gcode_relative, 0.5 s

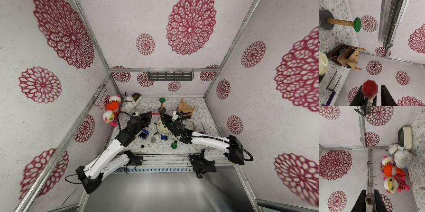R 258 40 329, 82 57 0, 0 0 -100, 11. L 259 122 333, 84 -50 -21, 25 0 97, 24. Camera -129 58 897, 64 0 -77, -1 -100 -1

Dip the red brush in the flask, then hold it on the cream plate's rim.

T1 G91 G1 X0.4 Y-0.4 Z1.8 A0.2 B-0.2 C-0.1 S0.0
T2 G91 G1 X0.2 Y-0.3 Z-0.9 A0.3 B0.1 C-0.3 S0.0
